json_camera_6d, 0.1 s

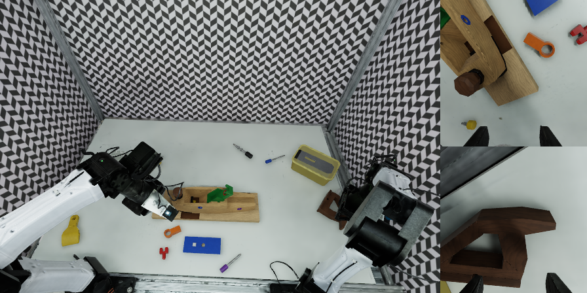R 420 222 807, -17 56 81, -50 66 -56, 54. L -197 166 697, 16 47 87, -55 77 -32, 45. Camera 817, 1 -65 -76
{"right": {"position": [0.420, 0.222, 0.807], "rotation": [0.851, 0.498, -0.167, -0.498, 0.663, -0.560], "gripper": 0.054}, "left": {"position": [-0.197, 0.166, 0.697], "rotation": [0.821, 0.427, -0.380, -0.550, 0.771, -0.321], "gripper": 0.045}}

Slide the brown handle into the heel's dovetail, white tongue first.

{"right": {"position": [0.421, 0.233, 0.816], "rotation": [0.851, 0.501, -0.159, -0.496, 0.665, -0.558], "gripper": 0.055}, "left": {"position": [-0.196, 0.166, 0.697], "rotation": [0.820, 0.427, -0.381, -0.550, 0.772, -0.320], "gripper": 0.045}}
